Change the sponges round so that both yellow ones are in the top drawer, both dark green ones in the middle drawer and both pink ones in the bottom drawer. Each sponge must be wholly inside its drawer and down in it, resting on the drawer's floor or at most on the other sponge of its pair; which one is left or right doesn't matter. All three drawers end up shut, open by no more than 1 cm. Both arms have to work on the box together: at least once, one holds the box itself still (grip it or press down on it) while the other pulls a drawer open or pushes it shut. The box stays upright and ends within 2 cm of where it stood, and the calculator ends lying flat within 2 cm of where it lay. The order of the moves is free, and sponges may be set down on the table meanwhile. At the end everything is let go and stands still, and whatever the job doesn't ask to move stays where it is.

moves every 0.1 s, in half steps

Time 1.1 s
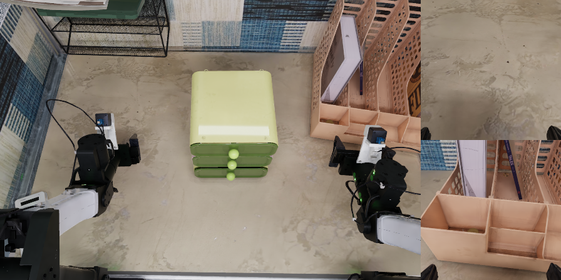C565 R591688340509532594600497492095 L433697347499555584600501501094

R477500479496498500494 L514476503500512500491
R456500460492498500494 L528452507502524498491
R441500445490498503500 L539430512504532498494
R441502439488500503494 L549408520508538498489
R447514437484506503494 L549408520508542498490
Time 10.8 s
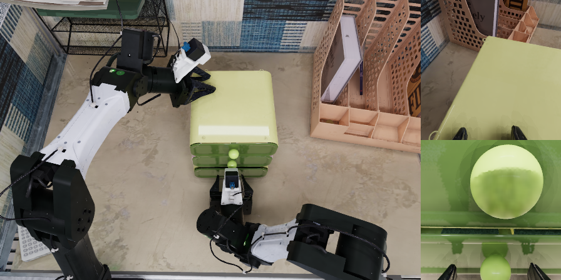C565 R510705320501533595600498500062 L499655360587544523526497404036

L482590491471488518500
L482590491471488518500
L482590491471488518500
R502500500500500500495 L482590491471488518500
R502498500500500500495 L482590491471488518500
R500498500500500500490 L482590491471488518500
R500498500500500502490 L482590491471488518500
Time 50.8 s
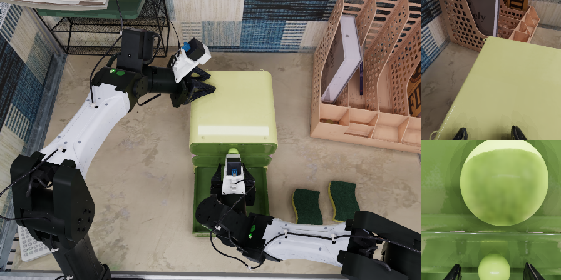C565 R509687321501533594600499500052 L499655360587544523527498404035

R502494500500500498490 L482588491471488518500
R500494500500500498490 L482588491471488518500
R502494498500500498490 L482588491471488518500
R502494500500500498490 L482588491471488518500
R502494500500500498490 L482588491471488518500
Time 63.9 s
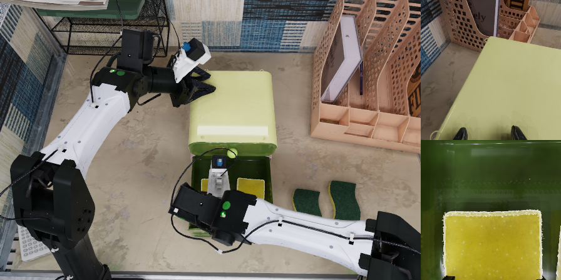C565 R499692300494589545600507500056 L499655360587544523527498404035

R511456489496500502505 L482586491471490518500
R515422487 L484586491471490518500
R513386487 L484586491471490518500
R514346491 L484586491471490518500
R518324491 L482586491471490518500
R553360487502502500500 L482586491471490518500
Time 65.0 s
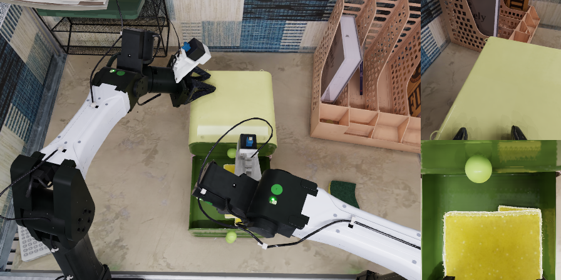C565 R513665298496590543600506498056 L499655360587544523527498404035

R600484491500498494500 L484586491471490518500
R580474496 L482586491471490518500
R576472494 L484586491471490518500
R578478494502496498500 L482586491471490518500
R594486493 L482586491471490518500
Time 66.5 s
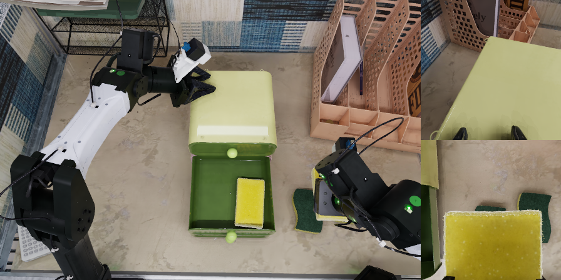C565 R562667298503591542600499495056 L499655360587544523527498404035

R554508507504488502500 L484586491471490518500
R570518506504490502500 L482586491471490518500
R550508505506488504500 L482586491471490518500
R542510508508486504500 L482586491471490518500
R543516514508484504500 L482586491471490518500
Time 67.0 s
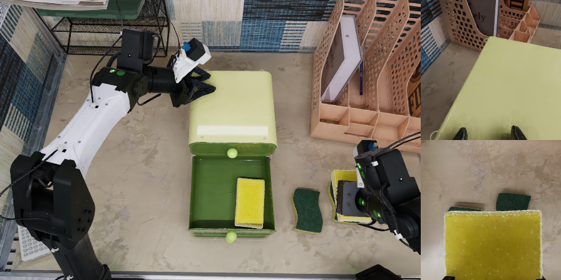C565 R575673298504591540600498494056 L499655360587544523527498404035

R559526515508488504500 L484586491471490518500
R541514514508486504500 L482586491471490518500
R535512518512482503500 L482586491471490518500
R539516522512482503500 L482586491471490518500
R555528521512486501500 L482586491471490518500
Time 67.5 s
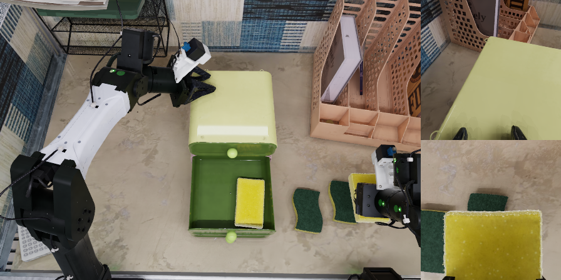C565 R589681299504592539600499492056 L499655360587544523527498404035

R539516520512486501500 L482586491471490518500
R535516526512482501500 L484586491471490518500
R544518530514484501500 L482586491471490518500
R559528527512488501500 L484586491471490518500
R543518524512486499500 L482586491471490518500
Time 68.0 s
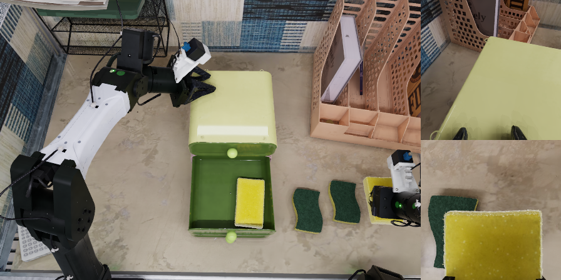C565 R601690300503593537600501492056 L499655360587544523527498404035

R534522530514484499500 L484586491471490518500
R532532532516484497500 L482586491471490518500
R540550530514488499500 L482586491471490518500
R529530527514490497500 L482586491471490518500
R516532531516490497500 L482586491471490518500
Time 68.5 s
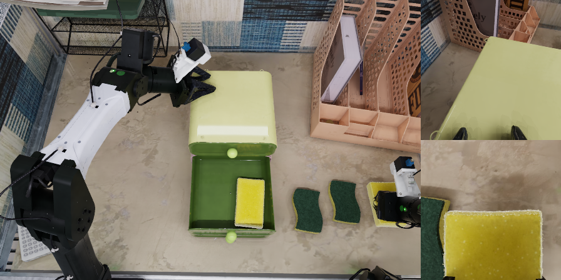C565 R607701300500593536600502495056 L499655360587544523527498404035

R506538534518490495500 L484586491471490518500
R501548528514492497500 L482586491471490518500
R501542522514494497500 L482586491471490518500
R505524528516496497500 L482586491471490518500
R506506530518496495529 L482586491471490518500
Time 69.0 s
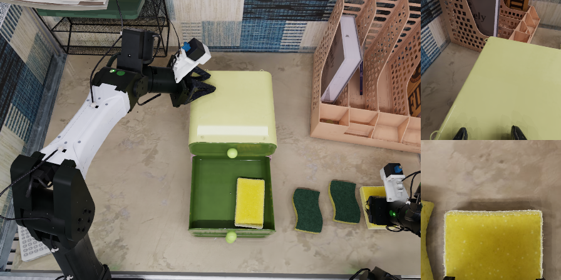C565 R607712301499592539600501498061 L499655360587544523527498404035

R505494526514496497529 L482586491471490518500
R503492516510498497518 L484586491471490518500
R501492510506498500500 L482586491471490518500
R498492508506498500500 L482586491471490518500
R498492508 L484586491471490518500
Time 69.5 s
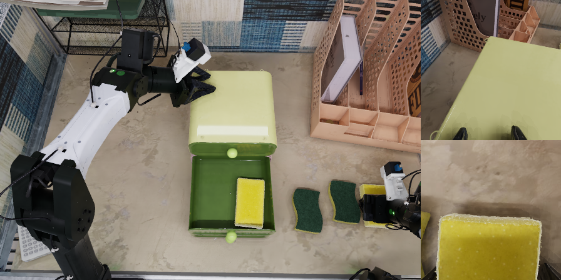C565 R608713303501591542600500498084 L499655360587544523527498404035

R498448506 L482586491471490518500
R496406504 L482586491471490518500
R470380504 L484586491471490518500
R444376503506498500500 L484586491471490518500
R411428487 L482586491471490518500
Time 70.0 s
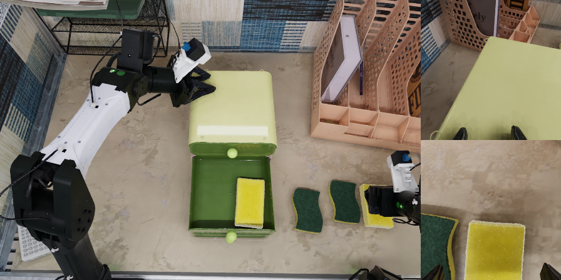C565 R604697305502588547600497502084 L499655360587544523527498404035

R403474475492504506500 L484586491471490518500
R415496474490510507500 L484586491471490518500
R421504476494514504500 L482586491471490518500
R423504480496516502500 L482586491471490518500
R427502484500516502500 L482586491471490518500
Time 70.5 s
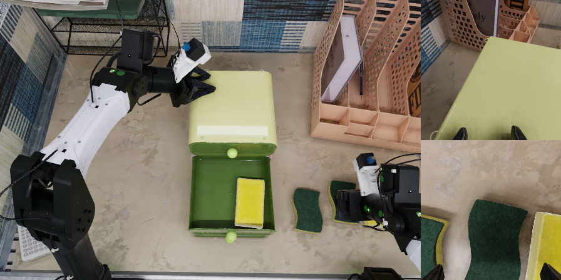C565 R585696302497590543600500507084 L499655360587544523527498404035

R429500488502518500500 L482586491471490518500
R433500491502520500500 L482586491471490518500
R438498493504518500500 L484586491471490518500
R464494500504520500500 L484586491471490518500
R470488506508520502500 L482586491471490518500
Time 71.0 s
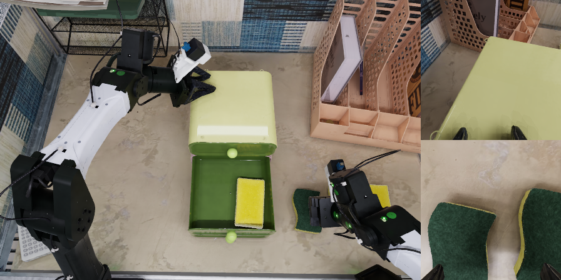C565 R569699298499592540600499505084 L499655360587544523527498404035

R470484510510516501500 L484586491471490518500
R464484510510512501500 L482586491471490518500
R467480514510510503500 L482586491471490518500
R473476517512510503500 L484586491471490518500
R473472521514510505500 L482586491471490518500
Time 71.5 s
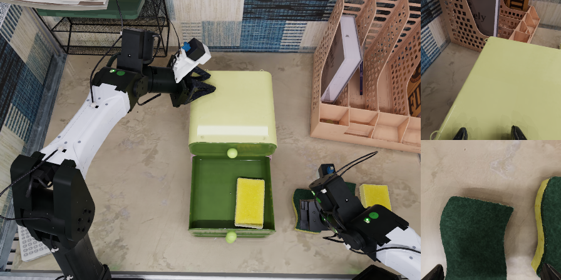C565 R565702296501593538600498503084 L499655360587544523527498404035

R473470523514508505500 L482586491471490518500
R473470523514506505500 L484586491471490518500
R473470521514506503500 L482586491471490518500
R475470521512504503500 L482586491471490518500
R481470521512506505500 L482586491471490518500
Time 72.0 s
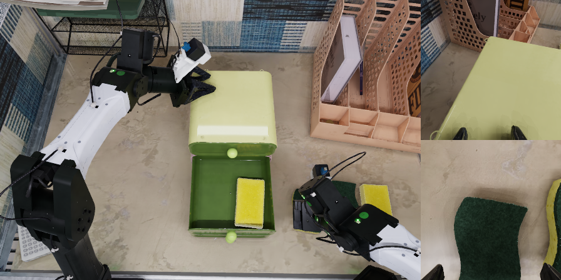C565 R561702297502592539600497501084 L499655360587544523527498404035

R487470521512506505500 L482586491471490518500
R489470521512504505500 L482586491471490518500
R489470519512502503500 L484586491471490518500
R489470519512502503500 L484586491471490518500
R489470519512502503500 L482586491471490518500
R489470519512502503500 L482586491471490518500
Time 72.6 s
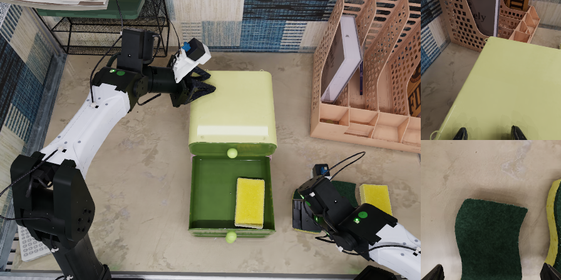C565 R561702297502592539600497500084 L499655360587544523527498404035

R489470519512502503500 L484586491471490518500
R489470519512502505500 L484586491471490518500
R489470519510502505500 L482586491471490518500
R489470519510502505500 L482586491471490518500
R489470519510502505500 L484586491471490518500
R489470519510502505500 L482586491471490518500
R489470519510502505500 L482586491471490518500
R491474516510502503500 L483586489471490518500
R497484510508502502500 L482586491471490518500
R500494504 L482586491471490518500
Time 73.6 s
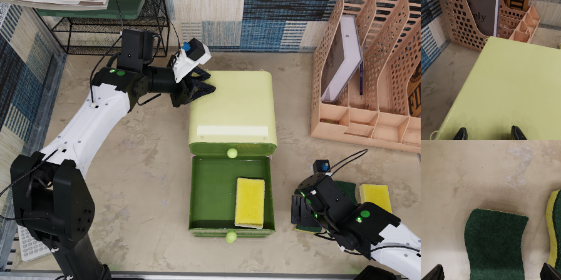C565 R560698299501590543600500499084 L499655360587544523527498404035

L482586491471490518500
L484586491471490518500
L482586491471490518500
R500518496502508504500 L482586491471490518500
R502540492500516508500 L482586491471490518500
R504566492500514506500 L482586491471490518500
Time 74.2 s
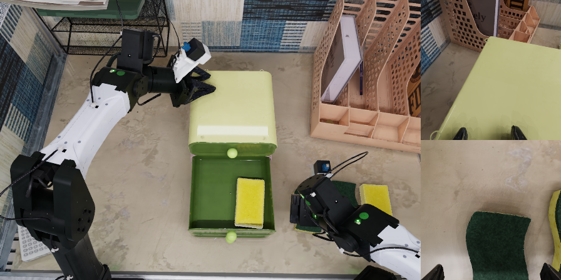C565 R559700299500590544600502495084 L499655360587544523527498404035

R506584492498510502500 L482586491471490518500
R504574494 L482586491471490518500
R500556498 L482586491471490518500
R498528502504502504495 L482586491471490518500
R498516502504500504495 L482586491471490518500
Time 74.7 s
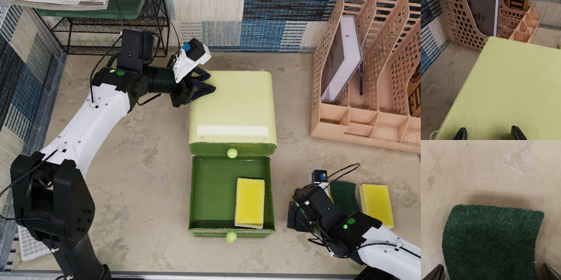C565 R560711298501590543600502492083 L499655360587544523527498404035

R500512500502500502490 L484586491471490518500
R506514494498500498490 L482586491471490518500
R508514492496500498490 L482586491471490518500
R507514490496500496490 L482586491471490518500
R507514490496500496490 L482586491471490518500
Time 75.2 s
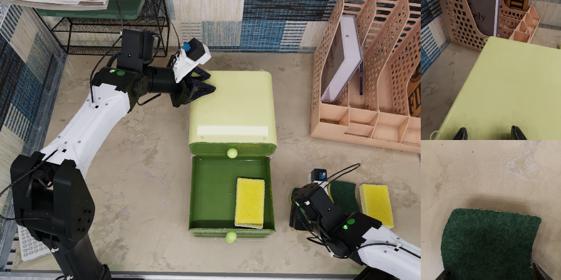C565 R559711299500589545600504492064 L499655360587544523527498404035

R509514489496500496490 L482586491471490518500
R509514489496500496490 L484586491471490518500
R509514489496500496490 L483586489471490518500
R507514490496500496495 L482586491471490518500
R509514489496500496495 L482586491471490518500
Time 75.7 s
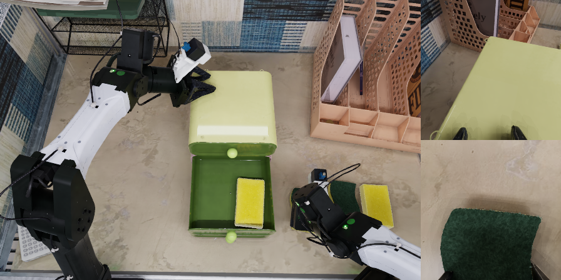C565 R559711299500589545600504492061 L499655360587544523527498404035

R507470488496500496495 L482586491471490518500
R507424488496500496505 L484586491471490518500
R505382490 L482586491471490518500
R504362492 L482586491471490518500
R509374478492500492500 L482586491471490518500
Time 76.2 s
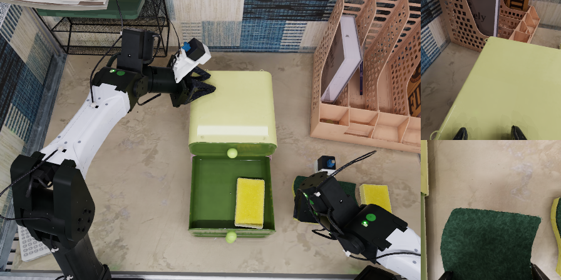C565 R557693301496587549599509492061 L499655360587544523527498404035

R514388467485500489500 L482586491471490518500
R498394466483498487500 L482586491471490518500
R480394471485498489500 L482586491471490518500
R459424474487498489500 L482586491471490518500
R451454477488500491500 L482586491471490518500
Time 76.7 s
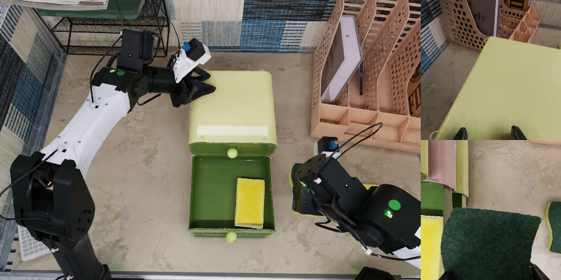C565 R548667300494588547600508497061 L499655360587544523527498404035

R451474480489502491500 L482586491471490518500
R443484489492504492500 L482586491471490518500
R434488495496504496500 L481586489471490518500
R428494498498502496500 L482586491471490518500
R426502498 L482586491471490518500
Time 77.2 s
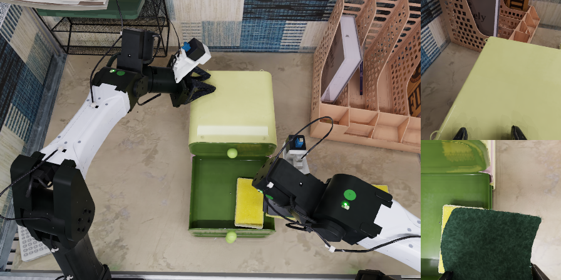C565 R533664298495590544600506499061 L499655360587544523527498404035

R424504500500502498500 L484586491471490518500
R424508502500502500500 L484586491471490518500
R422508504500500500500 L482586491471490518500
R416506506 L482586491471490518500
R416504508502500502500 L483586489471490518500
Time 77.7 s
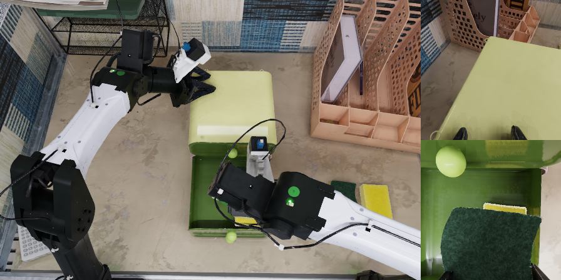C565 R516666298494590543600506501061 L499655360587544523527498404035

R440504507 L482586491471490518500
R454504504502500502500 L482586491471490518500
R462504504 L484586491471490518500
R458502504 L482586491471490518500
R460504504 L482586491471490518500
